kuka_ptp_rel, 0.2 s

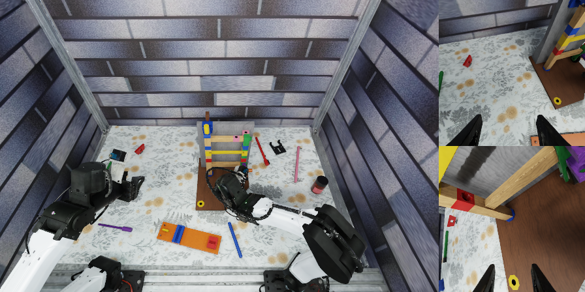R joints 45 84 42 1 19 66, 315 -62 106, 73 29 -62, -22 -76 -62, 41. L joints -17 46 55 -43 1 1, 258 226 262, 79 -25 -57, -30 -95 0, 60. Camera -122 -53 875, 64 0 -77, 0 -100 0

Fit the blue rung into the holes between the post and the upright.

R: PTP_REL {A1 -0.21, A2 -0.50, A3 4.19, A4 -15.09, A5 -5.84, A6 -7.42}
R: GRIP(42.0)
L: GRIP(61.2)
